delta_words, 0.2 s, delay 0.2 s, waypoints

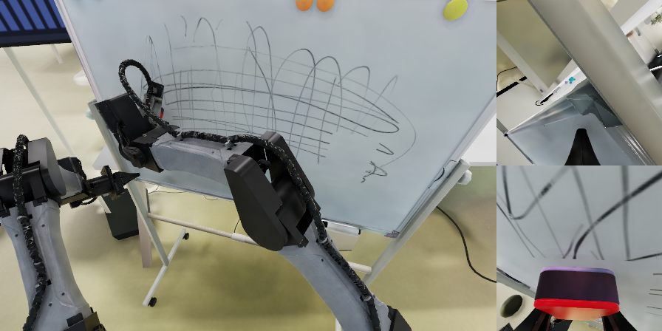R -250 348 542, -20 28 94, 91 40 7, 49. L -369 584 579, 67 27 69, -44 -61 66, 0. Camera 676, 1 68 74, 100 -2 0

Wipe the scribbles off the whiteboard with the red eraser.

R right 78 down 12 away 5 tipnear 2 cw 3 tipright 13 close 42 L left 3 up 5 away 5 tipaway 1 tipleft 2
